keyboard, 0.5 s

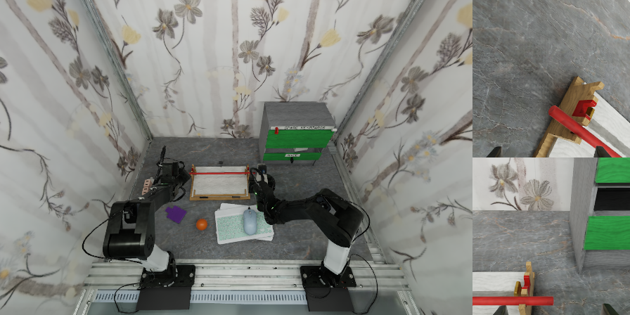R 116 750 503, -4 23 97, 100 0 4, 59. L -249 791 512, -1 69 72, 72 -49 49, 59. Camera 878, 1 78 63, 100 -2 0

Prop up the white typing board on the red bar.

R> a60 f12 w7 k2 x10 L> d2 r1 w5 k4 q6 l7 x10
